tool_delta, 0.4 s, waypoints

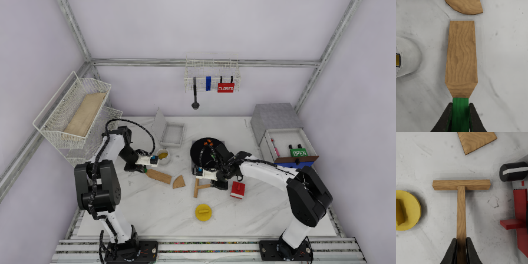R 78 820 381, -36 93 4, 11 0 99, 11. L -248 797 442, 30 95 -3, -11 1 -99, 17. Camera 890, 1 76 65, 100 -1 0

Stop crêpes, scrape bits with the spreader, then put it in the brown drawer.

R498502505500500500489 L499500504501499500483
